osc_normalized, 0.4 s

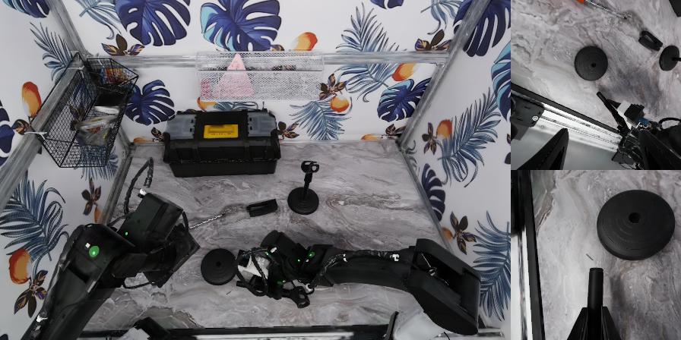R 153 54 64, 1 63 -78, 96 -21 -16, 14. L 149 207 271, 37 -23 -90, 57 -71 41, 66. Camera -118 54 883, 64 -1 -77, -2 -100 0

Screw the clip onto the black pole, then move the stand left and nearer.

[0.023, 0.054, 0.106, -0.041, 0.329, -0.259, 1.00, 0.000, 0.000, 0.000, 0.000, 0.000, 0.000, -0.43]
